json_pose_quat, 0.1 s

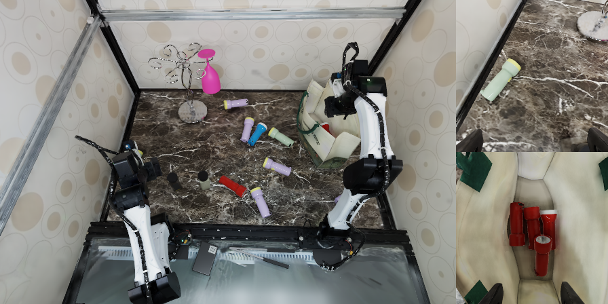R 415 -323 258, 40 -2 -92, 13 -99 8, 52. L 206 377 201, 72 23 -65, 30 -95 0, 91. Camera -178 44 985, 49 3 -87, 3 -100 -2
{"right": {"position": [0.415, -0.323, 0.258], "rotation": [0.026, 0.976, 0.074, 0.202], "gripper": 0.052}, "left": {"position": [0.206, 0.377, 0.201], "rotation": [0.064, -0.898, -0.139, -0.412], "gripper": 0.091}}

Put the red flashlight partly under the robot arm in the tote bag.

{"right": {"position": [0.377, -0.280, 0.278], "rotation": [0.031, 0.969, 0.079, 0.231]}, "left": {"gripper": 0.092}}
